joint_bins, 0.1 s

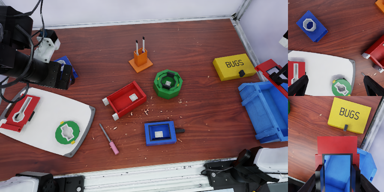R joints -42 87 83 -79 -18 -62, 255 -450 194, 30 15 -94, 38 -92 -3, 62. L joints -10 79 74 -62 1 5, 309 249 187, 37 -7 -92, -26 -97 -3, 94. Camera 10 11 617, 44 -5 -90, -9 -100 0

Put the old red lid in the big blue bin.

114 120 112 136 128 129 139 128 128 128 128 128 128 255
